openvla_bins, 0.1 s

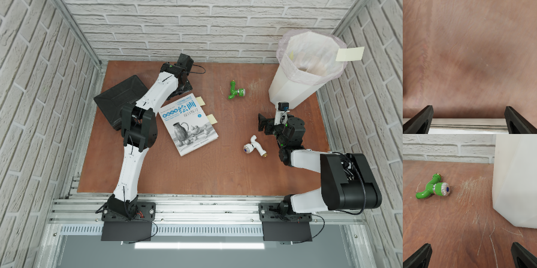R 305 -82 862, -12 -67 73, 99 -10 7, 89. L -124 -204 938, -19 2 98, 89 -42 18, 85. Camera 844, 2 -38 -92

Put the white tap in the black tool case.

128 128 128 128 128 128 255 128 129 130 128 128 128 241
